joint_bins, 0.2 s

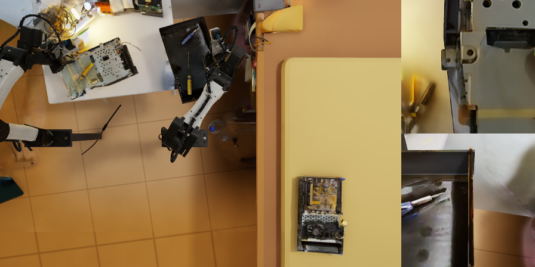R joints -34 84 61 -25 -42 -33, 373 -424 186, 78 28 -56, 30 -95 -6, 3. L joints -16 94 73 -52 24 43, 323 146 133, 15 -46 -88, -90 -44 7, 7. Camera 24 -369 1300, 0 -1 -100, 0 -100 1

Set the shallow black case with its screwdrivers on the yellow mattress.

122 119 123 139 157 153 0 110 121 119 139 109 92 0
